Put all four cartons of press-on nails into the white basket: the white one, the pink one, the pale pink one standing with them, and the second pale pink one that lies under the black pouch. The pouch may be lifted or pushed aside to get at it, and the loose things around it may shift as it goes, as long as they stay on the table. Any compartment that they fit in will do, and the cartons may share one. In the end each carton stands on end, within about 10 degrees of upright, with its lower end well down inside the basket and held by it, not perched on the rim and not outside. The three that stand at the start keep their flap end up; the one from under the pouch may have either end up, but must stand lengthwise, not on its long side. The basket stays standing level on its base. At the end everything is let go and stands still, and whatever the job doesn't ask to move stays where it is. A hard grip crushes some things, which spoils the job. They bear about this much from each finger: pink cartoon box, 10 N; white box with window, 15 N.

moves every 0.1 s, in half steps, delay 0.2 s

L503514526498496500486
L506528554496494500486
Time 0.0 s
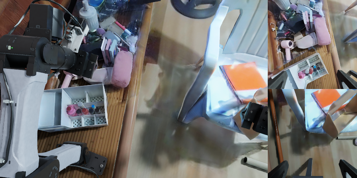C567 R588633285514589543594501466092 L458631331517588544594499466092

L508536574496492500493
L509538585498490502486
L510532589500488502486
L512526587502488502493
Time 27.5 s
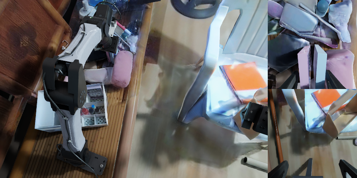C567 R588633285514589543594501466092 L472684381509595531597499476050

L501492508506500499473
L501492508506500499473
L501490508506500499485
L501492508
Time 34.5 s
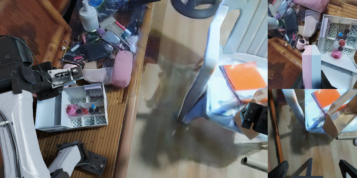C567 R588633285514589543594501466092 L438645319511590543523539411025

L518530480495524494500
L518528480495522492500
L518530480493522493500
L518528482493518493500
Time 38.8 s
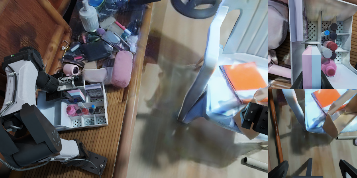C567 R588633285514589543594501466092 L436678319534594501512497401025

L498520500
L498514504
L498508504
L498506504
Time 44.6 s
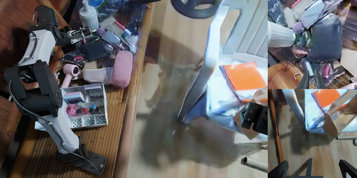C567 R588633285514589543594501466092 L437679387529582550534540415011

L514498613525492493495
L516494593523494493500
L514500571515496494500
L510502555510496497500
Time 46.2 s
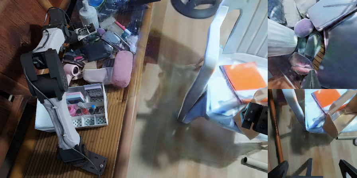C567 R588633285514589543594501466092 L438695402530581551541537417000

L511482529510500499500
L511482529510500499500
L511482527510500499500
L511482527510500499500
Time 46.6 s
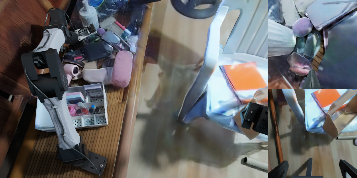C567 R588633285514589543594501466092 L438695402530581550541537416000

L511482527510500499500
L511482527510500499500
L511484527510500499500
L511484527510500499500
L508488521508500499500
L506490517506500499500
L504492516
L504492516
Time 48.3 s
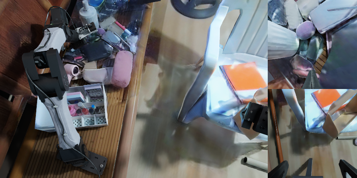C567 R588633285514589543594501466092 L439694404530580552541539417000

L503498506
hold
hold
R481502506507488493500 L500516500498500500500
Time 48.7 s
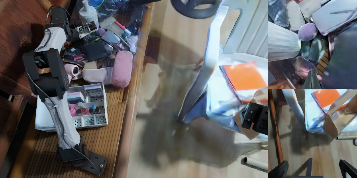C567 R588633285514589543594501466092 L439694405531579553541540418000

R459506513515476486500 L500534498494500499500
R442508518522464480491 L501548494490500499500
R438496523529460475491 L501554492488500499500
R445488530533458472491 L508536477481500496500
R448490536535458472495 L512516464473498493500
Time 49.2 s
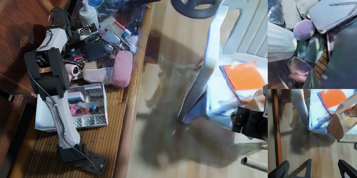C567 R581636285512587547597499477087 L439699405531580551541537417000

R448492538535458472493 L522504443465498490500
R446492538535458472495 L528504425457498489500
R444486538537458472493 L532512408450498487500
R446484540537460472495 L534510402446498486500
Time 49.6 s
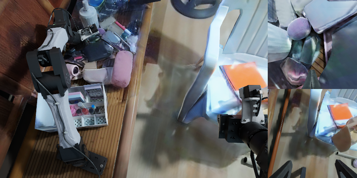C567 R571638287509580560600490498077 L441700403533583546542530415000

R446484538537460472492 L535508398446500486500
R448484538537462472494 L535506396446500488500
R448484538539462470493 L536510391446500488500
R448482538539462470495 L536508391446500488500
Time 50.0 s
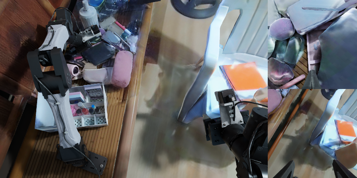C567 R560640290501571571596480519068 L445700395537587532544514411000

R448480538541462471493 L534504392448500488500
R448476538541462471495 L535500394448500488500
R446476536543462473493 L525496413459500490500
R443474534543462473495 L517496432469500493500
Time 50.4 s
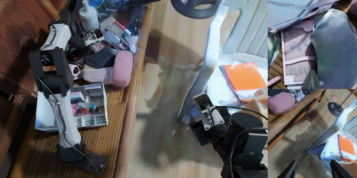C567 R549643293491562578587466536060 L449701385541590516544496410000

R441474535543462473492 L506470459488500497508
R439472533544460475494 L500444480502500500508
R437472533544460475493 L496424496512500501511
R435472531544458477495 L493406513520500502507
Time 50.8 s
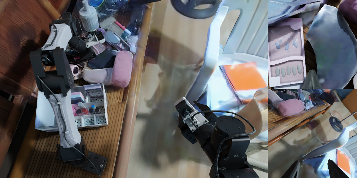C567 R539645297480552583571449549049 L451701381542590509544488411004

R427472530544456477493 L493404525526496501520
R425476530542454479495 L492410533528494501516
R423480529540454480493 L492424537528492499525
R422480527540452480495 L493434543528490499517
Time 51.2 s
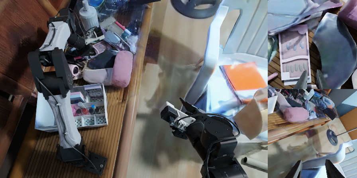C567 R531645300470544585556436553042 L451696384542590516545495411022

R420478525540452480492 L491440545528490499525
R420480523542450479494 L491440545530490499516
R424482518540452482493 L492454535522492498524
R431482516536456484495 L493468525514494498516
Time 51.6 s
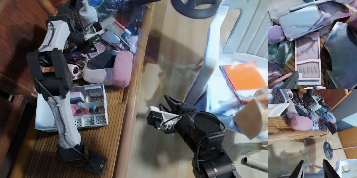C567 R521647303457538582537425555033 L450693391541587527548504413054

R439478511533462486500 L493478513508494499509
R447478508529468491495 L494490505502496498514
R454476505527472493495 L494498501500498498514
R462474506524476495500 L494506497498498498507
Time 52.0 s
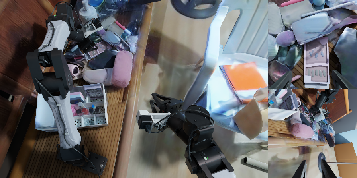C567 R513648306445535576519417552027 L450691395541585533551509414077

R466476504522480496500 L495512494
R466476504520480498500 L493518493494498499500
R466474504520482498500 L495526490492498499500
R468474505520482498500 L495530489490500499500
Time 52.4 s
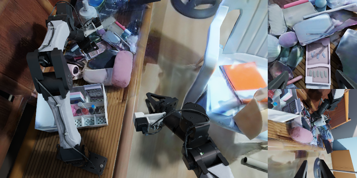C567 R509649306440533573511413548023 L450691396541585535551510415087

R474472505518486500500 L495522489492500499500
R478470504516488502500 L495512490494500499500
R482466502515490504500 L493502491
R484468502513492505500 L495500490
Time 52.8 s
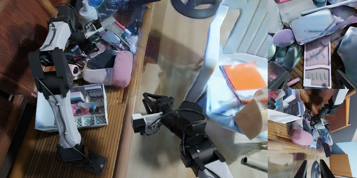C567 R507650307438532571507412546023 L450694396541585532552508415087

R484470502512492503500 L495502490
R486470504512494503500 L495502490
R486470504513494505500 L493502491
R484470504511494505500 L495502490
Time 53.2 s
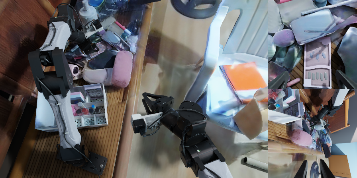C567 R506650307437532571506411545023 L450694396541585533552508415087

R486470504511494505500 L495504489
R486472504511494505500 L495504489
R486472504511494505500 L495504489
R486472504511494505500 L495504489
R486472504511494505500 L495504489
R486472504511494505500 L495504489
R488474501508494503500 L495504489
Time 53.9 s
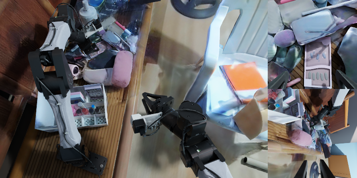C567 R506649307437531571506411545023 L450694396541585533552508415087

R490478501508496503500 L497504488
R494482503506498501500 L499504490
R496490500 L499504490
R498492500 L499504490
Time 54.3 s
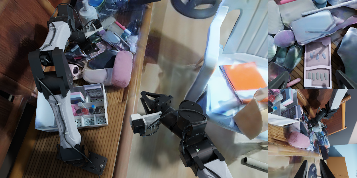C567 R505647307435528570506410542023 L450694396541585533552508415087

R498492500 L499504490
R500492502 L499504490
R500494502 L499504490
R500492502 L499504490
R500492502 L499504490
R500494502 L499504490
R500494502 L499510490
R500494502 L499516492494500501500
R500494502 L499518492492500501500
R500494502 L497524492492502501500
R500494502 L497524492492502501500
R500494502 L497520492492502501500
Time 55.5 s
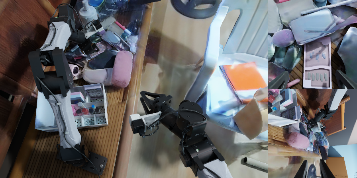C567 R505647307434528570506409542023 L450695396542585532552507415087

L497516494494502501500
L497516494494502501500
L497516492494502501500
L497518492494502501500
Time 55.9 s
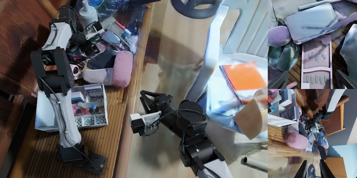C567 R504646307434527570506409541023 L450698396542586529552504414087

L497520490494502501500
L497518490494502501500
L497518490494502501500
L497520490494502501500
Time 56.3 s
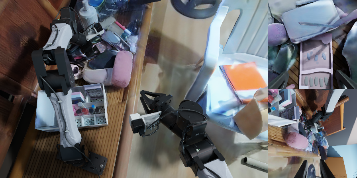C567 R504646307434527570506409541023 L450701396542586528551502414087

L497520490494502501500
L497520488494502501500
L497520488494502501500
L497520488494502501500
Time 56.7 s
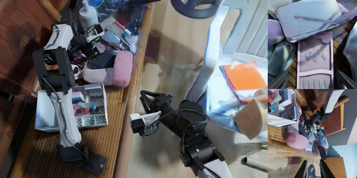C567 R504646307434527570506409541023 L450704395542587526551500414087

L499522488492502501500
L499526488492502501500
L497524488492502501500
L496526486492502501500
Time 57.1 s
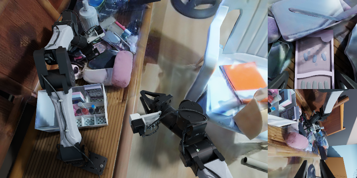C567 R504646307434527570506409541023 L450705395542587525551499414087

L500500500500500500500
L500500500
hold
hold
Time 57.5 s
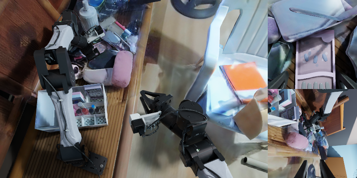C567 R504646307434527570506409541023 L450705395543587525551500414087

L500502500500500500495
L500502500500500500495
L500502500500500500494
L500502500500500500494
L500502500500500500494
L500500500500500500494
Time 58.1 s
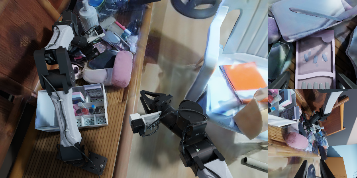C567 R504646307434527570506409541023 L450705395543587525551500414080

L500502498500500500494
L500500498500500500494
L500502498500500500494
L500502498500500500494
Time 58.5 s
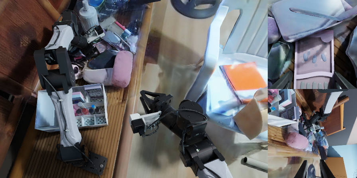C567 R504646307434527570506409541023 L450705395543587525551500414072

L500502498498500500494
L500502496498500500494
L500502498498500500495
L500502500500500500495
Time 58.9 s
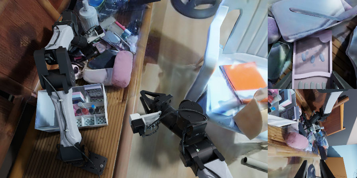C567 R504646307434527570506409541023 L450705395543587525551500414066

L500502500500500500507
hold
L500490500497500506500
L502480500493500511500
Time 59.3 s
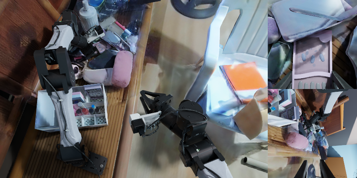C567 R504646307434527570506409541023 L450705395543587525551500414065

L489474495490500517500
L478478484486500524500
L471488471481500526500
L466494461479500528500
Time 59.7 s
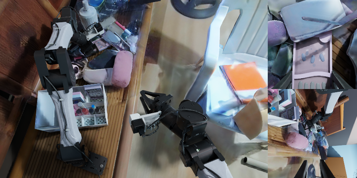C567 R504646307434527570506409541023 L449702397540588525551501414065

L467472451482500524500
L470446443486502518500
L475410438493502511500
L479374436501502506500
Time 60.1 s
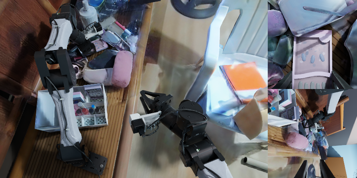C567 R504646307434527570506409541023 L446701393532593517552498415065

L481346436506502503500
L479340432508500501500
L484386443
L491434455
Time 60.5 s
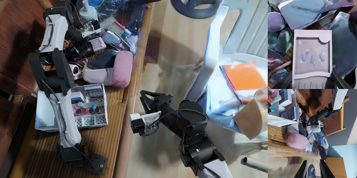C567 R504646307434527570506409541023 L445688387532593518551499414065

L498470466
L499482472
L499482476
L498480478
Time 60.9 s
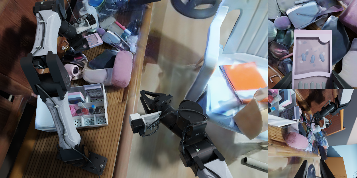C567 R504646307434527570506409541023 L443678384532593520552500414065

L498480478
L498480478
L498480478
L498480478
L498480480
L498480478
L498480480
L498480478
L498480478
L498480480
L498480478
L498480480
L498480480
L498480480
L498480480
L498480480
L498480480
L498480480
L498480480
L522476461496490502500
L544470445492478505500
L548462444495474507500
L558442459501470512500
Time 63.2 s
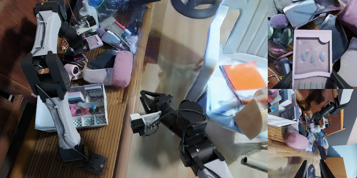C567 R504646307434527570506409541023 L445681378532594513555493417065

L556440464504464514500
L540454465502464514500
L540462459500460516500
L540462459500456516500
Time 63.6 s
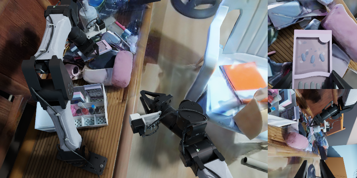C567 R504646307434527570506409541023 L457676371529595513564491424065

L534464462502460516500
L540458461502458516500
L540458459502454516500
L532462462502458516500
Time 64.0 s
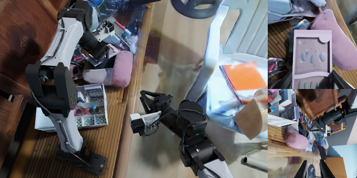C567 R504646307434527570506409541023 L465675366523597511574490433065

R489508511 L535464454500458516500
R480516522 L537464448498454516500
R477516527 L527466449498458516500
R473506533504502502500 L530466440496456517500
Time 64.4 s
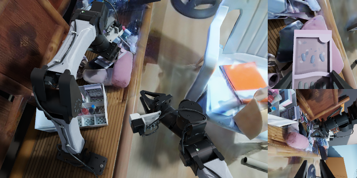C567 R504647308434529570506410542023 L475672361517598513584492446065

R474492539510506503500 L529464436494454517500
R478486539513506505500 L522464443496458517500
R480488538513508505500 L522458445498460516500
R484488536511510505500 L515452456502462516500
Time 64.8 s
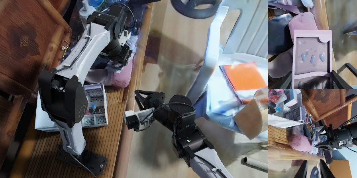C567 R499653311433532567503411546023 L485671354512599509592492461065

R484486536511510505500 L512452462504464516500
R487486532511508505500 L506460467502468514500
R493484527509508505500 L495468472502474514500
R491486525509508505500 L484476484504482514500
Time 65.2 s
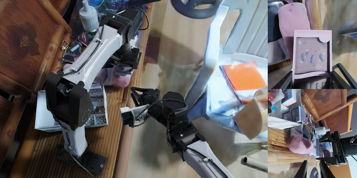C567 R496655315433532567503411545023 L493668348508599507597494475065

R489486525509508505500 L477484490504488514500
R489488525509508505500 L477486494505492513500
R491490527507508505500 L477486496505494511500
R491488527509510505500 L477484496505496511500
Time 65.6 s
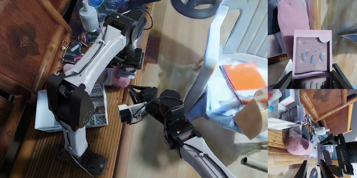C567 R495656317433531568503410544023 L494666346507600506598494482065

R491488525509508505500 L479484496505496511500
R492488521508508503500 L479484496505498511500
R496484519506508503500 L480484498505498511500
R498480516507508505500 L480486498505498511500
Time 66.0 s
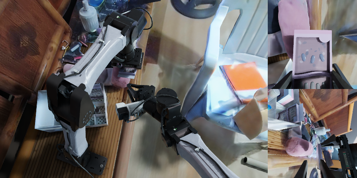C567 R493657319434531568504410544023 L494666345506600506598495483065

R500482514507508505500 L480486498505498511500
R499486512506508503500 L479488496505498511500
R501488512506508503500 L479488496505498511500
R499488510506506503500 L479488496505498511500
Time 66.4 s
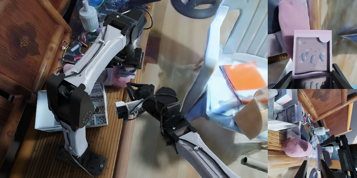C567 R493657320434530569504410544023 L494666345507600506598495483065

R501488510506506503500 L479488496505498511500
R501488510504506504500 L479488496505498511500
R501490510504506504500 L481488496505498511500
R501490510504508504500 L486488498505498508500
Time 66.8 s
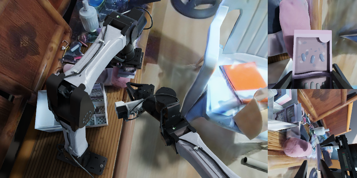C567 R492657320434530569504410543023 L494666345505600506599496483065

R501490510504508504500 L492488497504498504500
R501490510504506504500 L494488499
R501490510504506504500 L494488499
R501490510504506504500 L496488498
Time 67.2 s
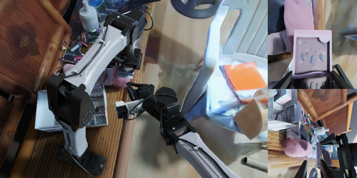C567 R493657320434530569504410543023 L492666345502600507599500484065

R501490510504506504500 L496488498
R501490510504506504500 L496488498
R501490512504508504500 L496488498
R501490512504508504500 L496488498
R501490510504508504500 L496488498
R501490510506506503500 L498488498
R501490510506506503500 L498490498
R501490510504506504500 L498492498
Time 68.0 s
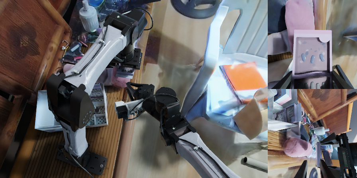C567 R493657320434530569504410544023 L492666345501600507599500484065

R501490510504506502500 L500496498
R501492510504506502500
R501492510504506502500
R501492510504506502500
R501492510504506502500
R498496522504506502500
R494500533504506504500
R490502539504504504500
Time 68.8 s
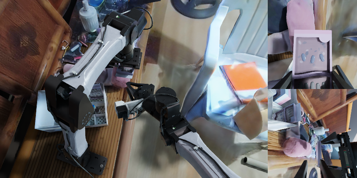C567 R492656320434530569505410543023 L492664345501600508599500485065

R492500535504504504500
R495494531504504504500
R498488522504504504500
R500490520504504504500
